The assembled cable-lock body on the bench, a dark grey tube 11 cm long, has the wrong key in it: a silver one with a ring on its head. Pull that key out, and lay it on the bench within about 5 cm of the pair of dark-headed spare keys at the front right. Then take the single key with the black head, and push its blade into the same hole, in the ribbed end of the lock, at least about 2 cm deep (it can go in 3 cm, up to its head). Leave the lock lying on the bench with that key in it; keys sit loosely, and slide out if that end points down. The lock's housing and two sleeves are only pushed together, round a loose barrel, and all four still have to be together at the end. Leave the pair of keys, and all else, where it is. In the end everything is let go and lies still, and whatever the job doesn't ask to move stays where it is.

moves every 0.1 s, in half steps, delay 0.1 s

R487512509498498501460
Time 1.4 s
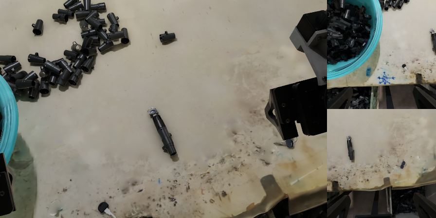C560 R551596309488588546596499527092 L437598278486587547596501527092

R476524516494498500460
R458542529492496500473
R446554540490498499493
R447556544490502497500
R448552549492504498500
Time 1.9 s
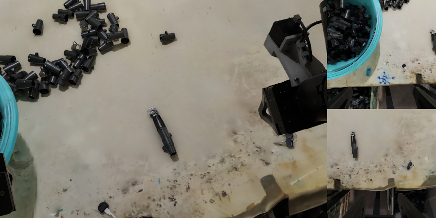C560 R544603312486591539595501532047 L437598278486587547596501527092

R449552549495506496500
R447554551495506496500
R461542540497506497500
R458542542497506497500
R456546541495506496500
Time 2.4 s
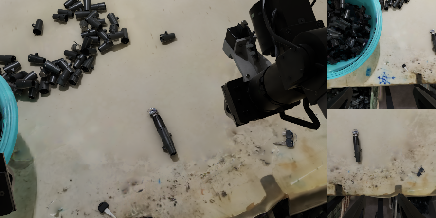C560 R533614319488594532594501534047 L437598278486587547596501527092

R444554546493504496500
R455544539495504496500
R456538543497504497500
R453530546499504498500
R443536552499502498500
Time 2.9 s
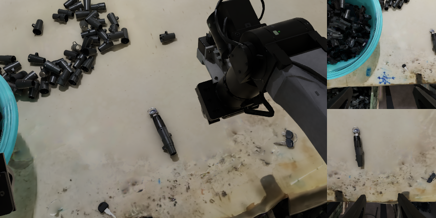C560 R525625324490597524594501535047 L437598278486587547596501527092

R451528544
R452530542499502498500
R451528546499504498500
R440536553497502497500
R451536537497502497500
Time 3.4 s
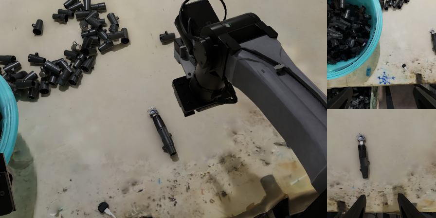C560 R515634332492598519593501536047 L437598278486587547596501527092

R452538535495502494500
R452536535495502494500
R443542543494502494500
R456540526490502493500
R463548518488502492500
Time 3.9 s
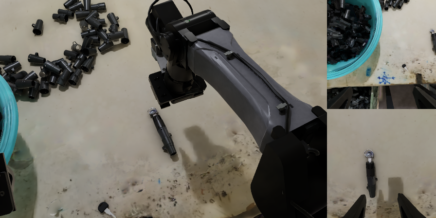C560 R503644341492598517592501538047 L437598278486587547596501527092

R467552511484502491500
R462558514484502491500
R467554505484502491500
R480554490484502491500
R493548483484502491500
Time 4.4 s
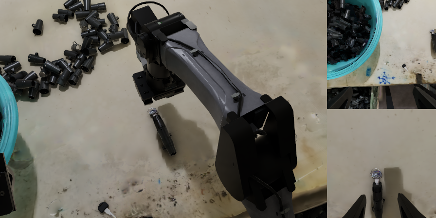C560 R495655348494599512592501539047 L437598278486587547596501527092

R496542486488502492500
R495540488488502492500
R495536488490502493500
R493530488491500495500
R495526488491500495500
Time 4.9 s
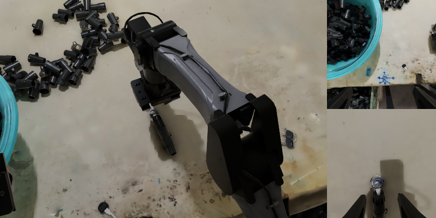C560 R495662348496600508592500539047 L437598278486587547596501527092

R495524490493500496500
R493528489493500496500
R493528489493500496500
R492524491493500496500
R492520491495500496500
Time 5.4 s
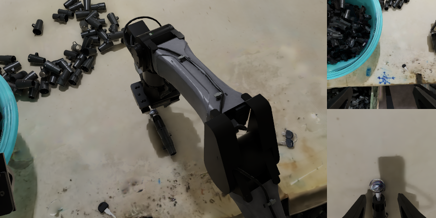C560 R494665348498600506592500539047 L437598278486587547596501527092

R492514493
R492506491
R494506492
R494506492
R496506493
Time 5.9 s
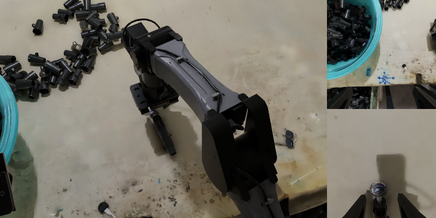C560 R494666348498600506592500539047 L437598278486587547596501527092

R500506492
R504504493
R506502494
R506500494
R506500495
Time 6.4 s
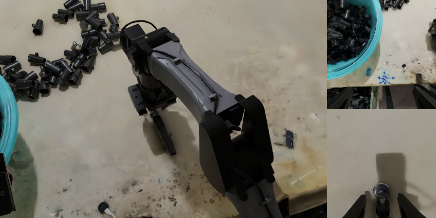C560 R493667347498600505592500539047 L437598278486587547596501527092

R503500497
hold
hold
hold
hold
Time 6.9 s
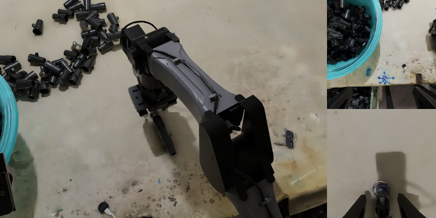C560 R493667347499600504592500539047 L437598278486587547596501527092

R501506502
R501512504
R498518506
R498522506
R498526506
R498520506
R498516508
R498516506
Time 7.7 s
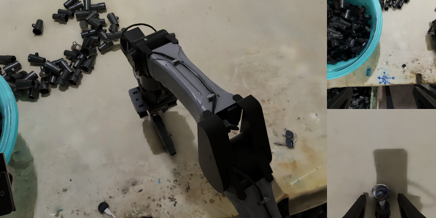C560 R494669346500600502592499539047 L437598278486587547596501527092

R498512508
R498512508
R498512508
R498510508
R498506506
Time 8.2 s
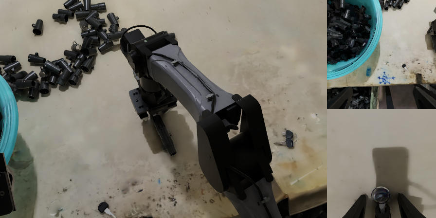C560 R494670346500600503592499539047 L437598278486587547596501527092

R498502506
R498502506
R498502506502498501494
R498502506502498501494
R499502504501500502488
R499502502499498502488
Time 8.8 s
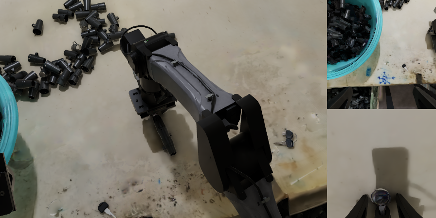C560 R493670347500600504592499539040 L437598278486587547596501527092

R501502498498498501488
R501502496498498499488
R504504495496500499488
R504504493496500499489
R504504493496500499491
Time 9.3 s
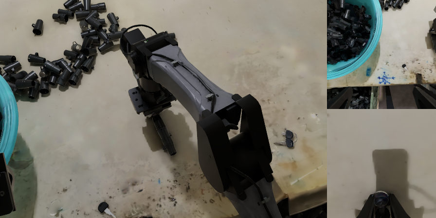C560 R493670348499600505592499539022 L437598278486587547596501527092

R504504493496498499494
R504504493496498499494
R499500502500498500504
R497496511503500503500
R494496519507500504500
R491494524511500505500
R487494528513498506500
R486494533515498507500
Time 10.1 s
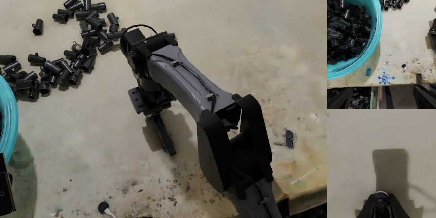C560 R493670348499600506592499539022 L437598278486587547596501527092

R485492537517498507500
R485492535517498505500
R490492526513498504500
R494494519510498501500
R497494516508500500500
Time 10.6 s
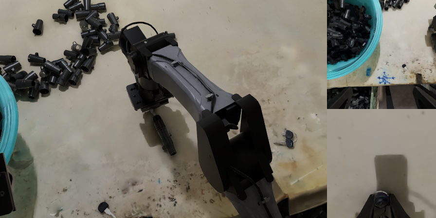C560 R491670352496599512592500539022 L437598278486587547596501527092

R498494514506498500500
R500494515506500500500
R498494514506500500500
R501494511
R500494506
R500494506
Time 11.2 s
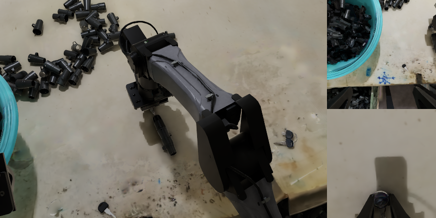C560 R491670353495599514592499539022 L437598278486587547596501527092

R501494504
R499494504
R499494504
R497494503
R499494502
R500494500
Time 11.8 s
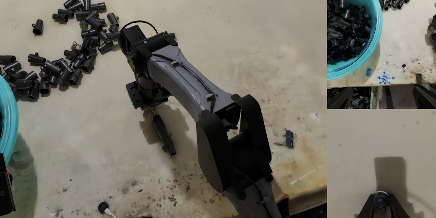C560 R491670354496599515592498539022 L437598278486587547596501527092

R500496500
R501496498
R501496498
hold
hold
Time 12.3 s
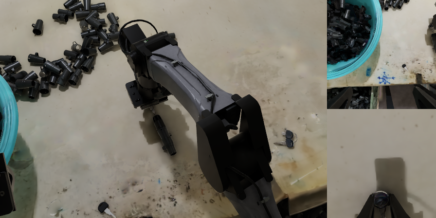C560 R490670354495599515592498539022 L437598278486587547596501527092

R500474506503500503500
R502450515507500504500
R528440511509504505500
R556442500507510504500
R578448490503514503500
R586434499511518505500
R582428506516518509500
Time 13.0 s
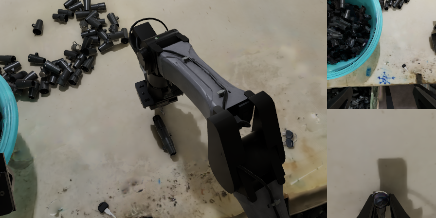C560 R498667352497599513594498535022 L437598278486587547596501527092

R579434501517518507500
R581444502517518507500
R584454500517518507500
R587458497515518507500
R587462497515518505500
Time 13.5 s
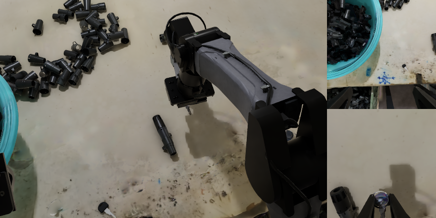C560 R516661349498599515597498524022 L437598278486587547596501527092

R586464499517518505500
R585468496517518505500
R587472495515518505500
R587474497515518505500
R585478496515516505500
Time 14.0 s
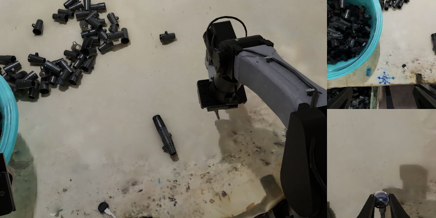C560 R534660346500598518599498511022 L437598278486587547596501527092

R585480495516516503500
R584480492516516503500
R584480492516516503500
R584480492516516503500
R586480493516516503500
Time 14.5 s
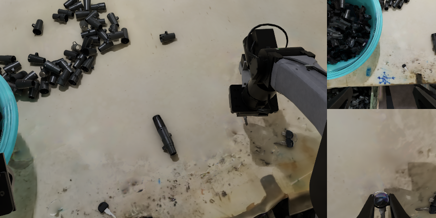C560 R552662343502598519600498499022 L437598278486587547596501527092

R584482492516514503500
R573492495515512505500
R557498497515510505500
R542502498513506504500
R522496503513504504500
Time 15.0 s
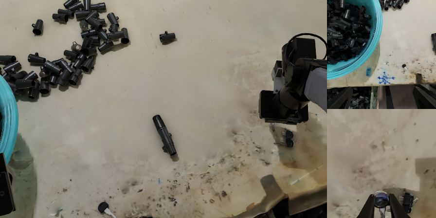C560 R569664340506598520599497488022 L437598278486587547596501527092

R510498507515502505500
R502502507513500504500
R501506504511500505500
R502504507511500505500
R502508507511500505500
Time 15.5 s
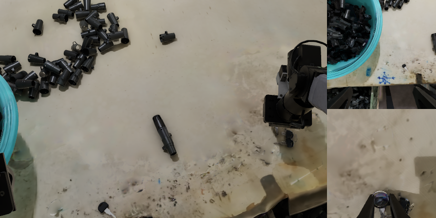C560 R571667340507597522599496486022 L437598278486587547596501527092

R499512502509500505500
R500516500508500507500
R499514502506500506500
R499510502506502506500
R497508503506500506500
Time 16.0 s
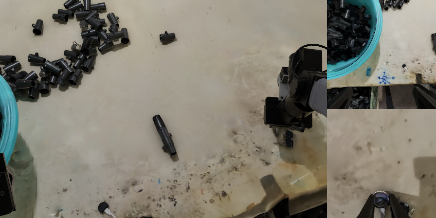C560 R572669340507597524599496486022 L437598278486587547596501527092

R494508500505500506500
R494508498504500507500
R495508496502500507500
R495508496502500507500
R495506496503500505500
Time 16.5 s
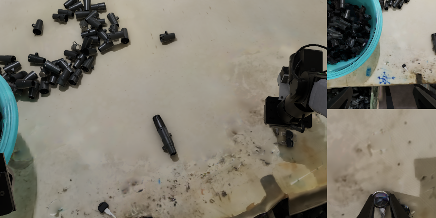C560 R572669341506597525599497486022 L437598278486587547596501527092

R496502501
hold
hold
hold
hold
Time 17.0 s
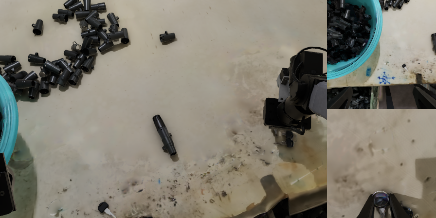C560 R572670341504596526599499486022 L437598278486587547596501527092

hold
R501498498500500500514
R501498498500500500511
R499498498500500500507
hold
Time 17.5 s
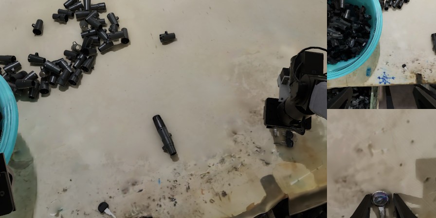C560 R572670341504596527599499486034 L437598278486587547596501527092

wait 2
R499472498
R499444498
R468424482498492501513
R439406475500484500513
R419420469500478500508
R406446465498474499500
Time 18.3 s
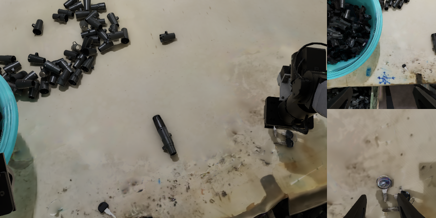C560 R568663338503596527599499490046 L437598278486587547596501527092

R409478456494474500500
R437496458490482499500
R440500457490484499500
R435492459494482500500
R420488455494478498500
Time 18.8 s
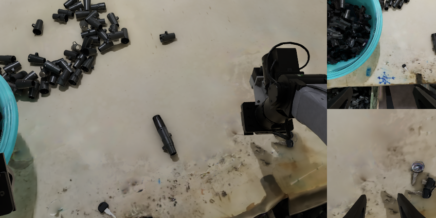C560 R553659332499597525600499505046 L437598278486587547596501527092

R437486466496484499500
R440488465496486499500
R439492459494486498500
R425492450494482498500
R440490463494486498500
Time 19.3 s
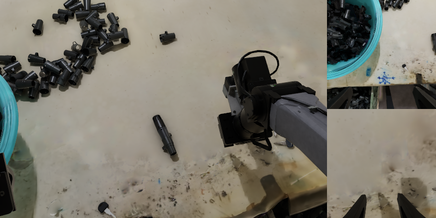C560 R539659325495597523598500520046 L437598278486587547596501527092

R445490462494488498500
R441492461495488496500
R425492452495484496500
R443492460495488496500
R450490460495490496500
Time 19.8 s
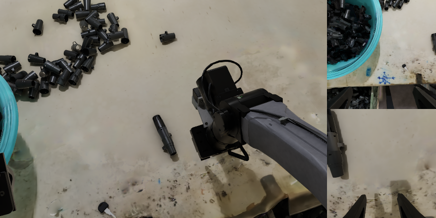C560 R524659319492598520594501534046 L437598278486587547596501527092

R448490459495490494500
R432490454495484494500
R446490465497488495500
R449490470497490495500
R442488472497490495500
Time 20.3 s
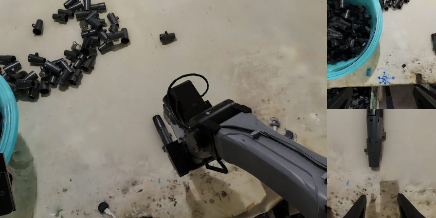C560 R512659311490598517589501546046 L437598278486587547596501527092

R425488465496484493500
R441490476498488493500
R444496479496490493500
R443500474497488491500
R424498469497484491500
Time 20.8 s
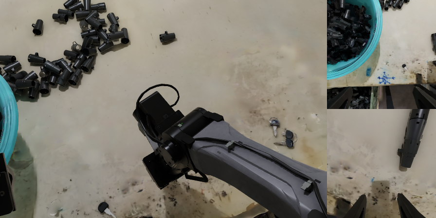C560 R500658304488598514583502556046 L437598278486587547596501527092

R441496474498488491500
R445496475498490491500
R443498474497488491500
R426498467497484489500
R443500474498488491500
